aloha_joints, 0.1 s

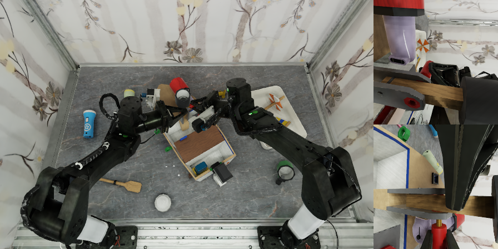R joints 27 103 75 0 -32 -93, 417 8 183, 39 80 -44, 43 27 86, 16. L joints -20 93 50 31 44 -82, 377 47 207, 42 -89 -18, 7 -16 98, 0. Camera 2 36 858, 45 0 -89, 0 -100 0
[-0.342, 1.627, 0.878, 0.535, 0.773, -1.432, 0.00, 0.476, 1.796, 1.313, -0.004, -0.565, -1.628, 0.16]

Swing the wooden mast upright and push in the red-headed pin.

[-0.342, 1.627, 0.878, 0.535, 0.773, -1.432, 0.00, 0.499, 1.793, 1.299, 0.014, -0.541, -1.606, 0.00]
